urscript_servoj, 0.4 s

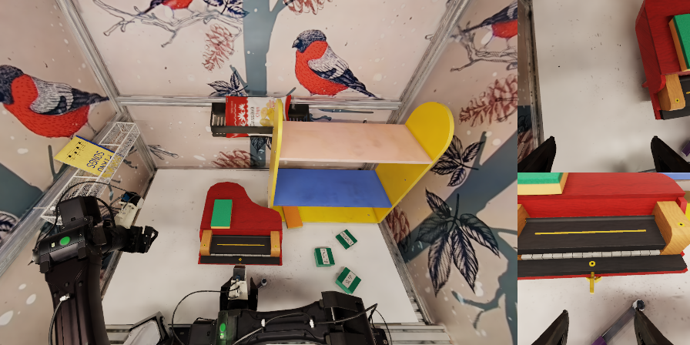R joints 91 115 88 -66 57 94, 141 61 144, 84 -4 -55, -4 -100 0, 59. L joints 27 63 78 -76 21 32, 236 356 283, 55 -10 -83, -17 -99 1, 85. Camera -50 21 875, 67 -1 -75, 0 -100 2
servoj([1.5845, 2.0136, 1.5381, -1.1602, 1.0029, 1.6442]) # right
rq_move(96) # right
servoj([0.4720, 1.1017, 1.3636, -1.3233, 0.3665, 0.5579]) # left
rq_move(25) # left

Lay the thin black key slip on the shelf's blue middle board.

servoj([1.5942, 2.0327, 1.5347, -1.1063, 1.0594, 1.6094]) # right
rq_move(97) # right
rq_move(22) # left
